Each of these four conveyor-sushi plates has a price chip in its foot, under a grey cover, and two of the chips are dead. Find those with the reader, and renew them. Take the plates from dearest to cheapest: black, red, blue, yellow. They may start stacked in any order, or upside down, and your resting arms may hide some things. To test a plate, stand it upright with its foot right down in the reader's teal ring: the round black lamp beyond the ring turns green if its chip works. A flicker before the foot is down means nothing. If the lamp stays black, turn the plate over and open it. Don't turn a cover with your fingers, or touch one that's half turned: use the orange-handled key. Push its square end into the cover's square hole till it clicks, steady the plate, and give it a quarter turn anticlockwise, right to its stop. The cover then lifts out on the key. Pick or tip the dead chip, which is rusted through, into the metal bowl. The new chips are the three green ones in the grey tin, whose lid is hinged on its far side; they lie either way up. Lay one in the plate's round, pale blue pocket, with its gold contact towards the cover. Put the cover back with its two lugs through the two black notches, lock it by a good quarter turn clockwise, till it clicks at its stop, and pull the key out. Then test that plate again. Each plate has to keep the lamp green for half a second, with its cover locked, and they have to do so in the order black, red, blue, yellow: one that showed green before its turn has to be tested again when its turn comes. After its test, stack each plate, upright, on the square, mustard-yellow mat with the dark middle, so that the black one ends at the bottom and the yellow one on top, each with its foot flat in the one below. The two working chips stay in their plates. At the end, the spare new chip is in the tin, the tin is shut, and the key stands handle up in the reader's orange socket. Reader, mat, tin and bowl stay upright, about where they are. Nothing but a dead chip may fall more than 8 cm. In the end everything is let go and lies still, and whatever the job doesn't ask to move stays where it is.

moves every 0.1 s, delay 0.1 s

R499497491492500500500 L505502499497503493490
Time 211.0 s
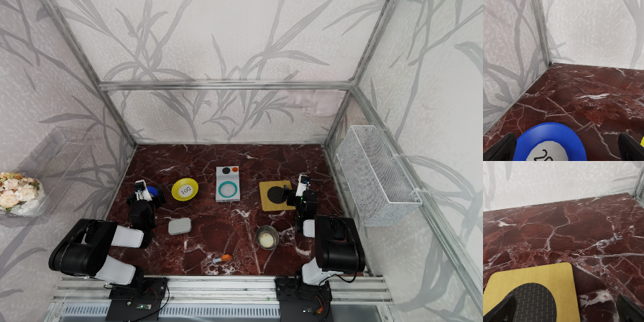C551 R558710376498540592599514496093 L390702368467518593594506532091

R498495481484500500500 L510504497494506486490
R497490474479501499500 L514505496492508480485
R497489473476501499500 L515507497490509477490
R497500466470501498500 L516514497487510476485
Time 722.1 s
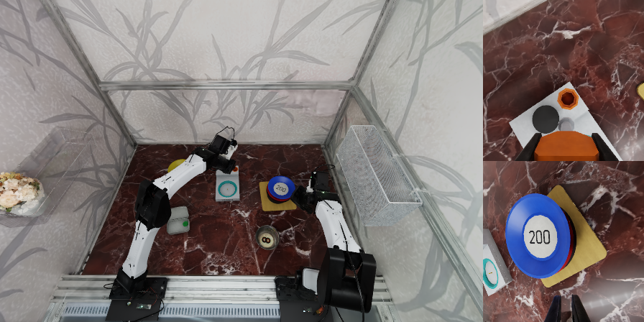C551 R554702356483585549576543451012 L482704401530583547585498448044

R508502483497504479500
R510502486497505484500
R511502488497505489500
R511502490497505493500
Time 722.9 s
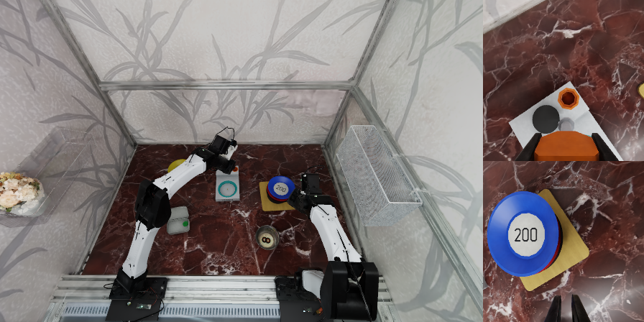C551 R555702353499587549582529450012 L481704401530583547585498448044

R503501495
R501501497
hold
hold
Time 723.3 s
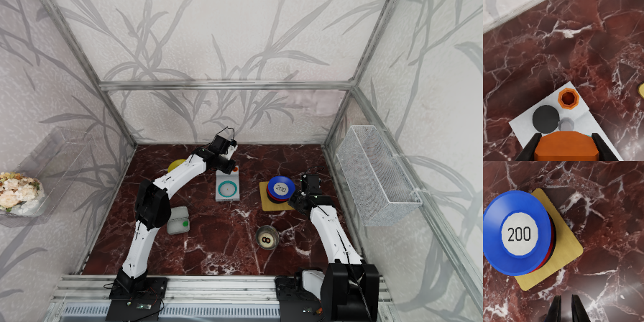C551 R556703352501588547581527448012 L481704401530583547585498448044

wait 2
L505501506
L508502511
L512504517
L513510517
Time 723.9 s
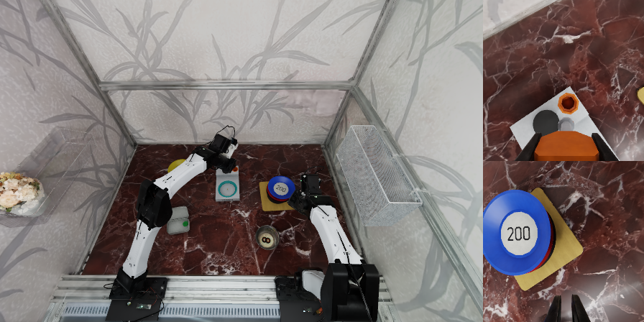C551 R556703352501588547581527448012 L484702405532581549585498448044

L510517511
L506519505497500502490
L503519499496500502490
L503516498497500501490
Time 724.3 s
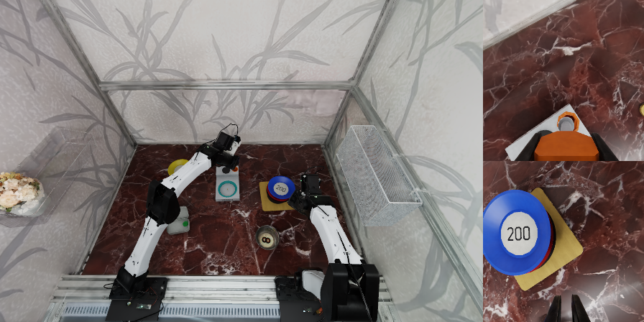C551 R556703351501588547581527448012 L486705408531581549585498448044

L503513498
L503512498
L503514498
L503516498
L503518498
L503519498
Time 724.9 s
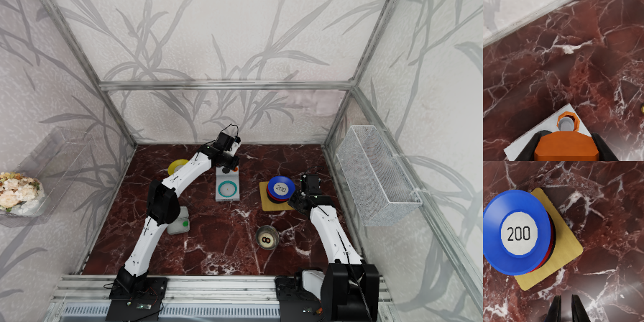C551 R556703351501588547581527448012 L486707408531582548585498448044

L503516498
L503514498
L503512498
L503509499
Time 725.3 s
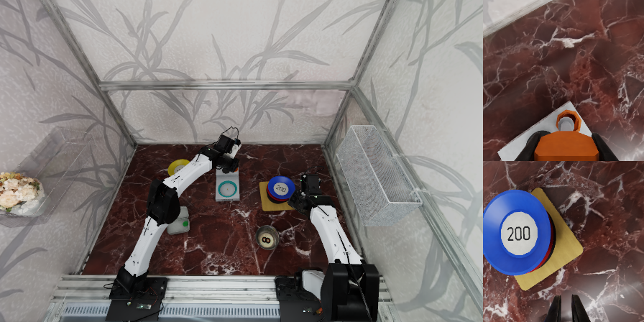C551 R556703351501588547581527448012 L485711408530583547585498448044

L504506499
L503506498
L502507497
L501508497500500501490
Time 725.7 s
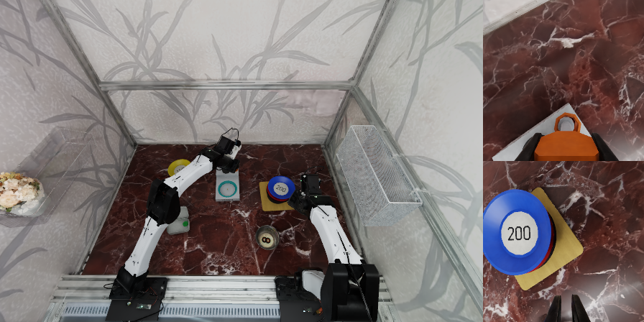C551 R556703352501588547581527448012 L486711408532582548585498448044

L500509497
L500510497
L501512498500500501490
L501514498
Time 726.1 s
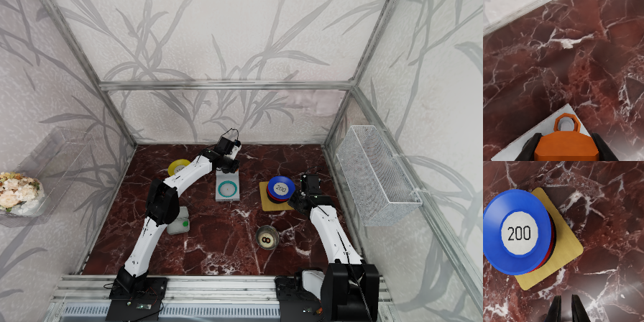C551 R556703352501588547581527448012 L486712408532581549585498448044

L501516498500500500490
L501517499
L501517499
L501517499
